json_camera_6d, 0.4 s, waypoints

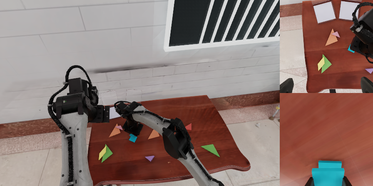R -39 244 860, 0 67 74, 91 31 -27, 37. L -191 105 629, 1 29 96, 100 -4 0, 94. Camera 824, -2 -70 -71
{"right": {"position": [-0.039, 0.244, 0.860], "rotation": [0.410, -0.676, 0.613, 0.912, 0.305, -0.273], "gripper": 0.037}, "left": {"position": [-0.191, 0.105, 0.629], "rotation": [-0.034, -0.955, 0.293, 0.999, -0.036, -0.001], "gripper": 0.094}}

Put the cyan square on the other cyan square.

{"right": {"position": [-0.041, 0.251, 0.851], "rotation": [0.419, -0.651, 0.633, 0.908, 0.281, -0.312], "gripper": 0.033}, "left": {"position": [-0.191, 0.105, 0.629], "rotation": [-0.034, -0.955, 0.293, 0.999, -0.036, -0.002], "gripper": 0.094}}
